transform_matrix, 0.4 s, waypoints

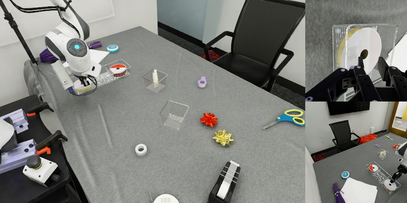R 404 166 61, 3 61 -79, 2 79 61, 30. Camera 261 -722 632, 40 62 -68, 81 -58 -5
matrix: -0.999 0.025 0.028 0.404 0.036 0.793 0.608 0.166 -0.007 0.609 -0.793 0.061; gripper: 0.030

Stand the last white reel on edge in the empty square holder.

matrix: -0.999 -0.041 0.007 0.398 -0.031 0.842 0.539 0.109 -0.028 0.538 -0.843 0.145; gripper: 0.074
